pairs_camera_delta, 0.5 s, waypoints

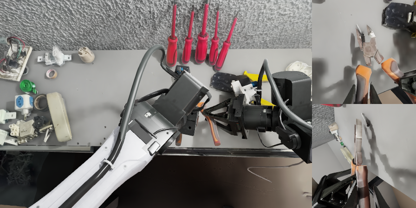R 135 29 558, -83 -2 55, 43 59 68, 23. L 68 27 566, 34 -4 94, 93 15 -33, 19. Camera 629, -5 -23 -97

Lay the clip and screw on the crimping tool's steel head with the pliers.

R: position x=+0 y=+0 z=+11 rotation rx=-1.7 ry=+0.1 rz=+0.2 grip=-23 | L: position x=+0 y=+0 z=+11 rotation rx=-1.5 ry=+0.1 rz=+0.4 grip=-19
